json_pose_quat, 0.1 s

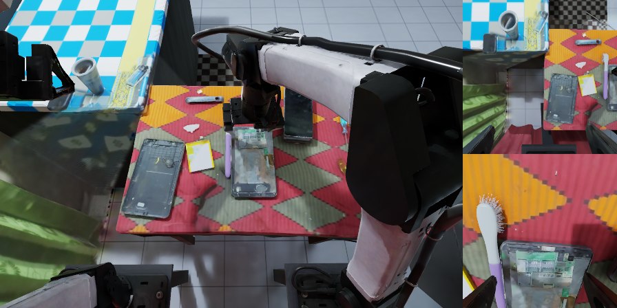R 358 -48 40, 5 2 -100, 8 -100 -2, 88. L 276 272 295, 44 -1 -90, -1 -100 1, 92. Camera 52 -1 552, 42 0 -91, -1 -100 0
{"right": {"position": [0.358, -0.048, 0.040], "rotation": [0.009, -0.999, -0.041, -0.025], "gripper": 0.088}, "left": {"position": [0.276, 0.272, 0.295], "rotation": [0.004, 0.974, -0.003, 0.228], "gripper": 0.092}}

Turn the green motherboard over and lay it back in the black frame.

{"right": {"position": [0.346, -0.053, 0.025], "rotation": [-0.002, -0.999, -0.040, 0.000], "gripper": 0.087}}
